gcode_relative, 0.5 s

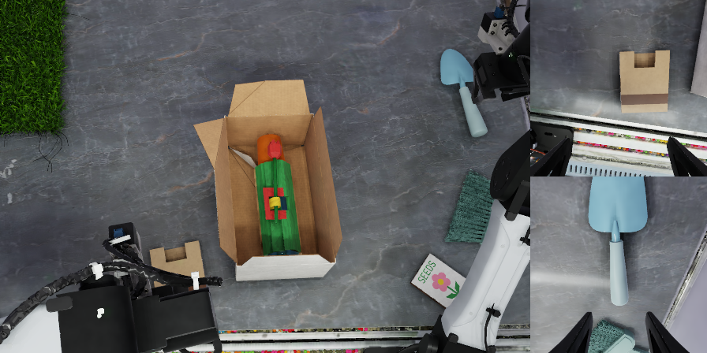R 444 -445 89, 0 -1 -100, 11 -99 1, 54. L 91 124 121, 30 4 -95, 17 -98 1, 92. Camera 0 -2 850, 36 -6 -93, -2 -100 5

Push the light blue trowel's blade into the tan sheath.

T1 G91 G1 X0.0 Y0.0 Z0.0 A0.0 B0.0 C0.0 S53.9
T2 G91 G1 X14.0 Y-31.7 Z-15.9 A-1.0 B-0.2 C-0.1 S91.5
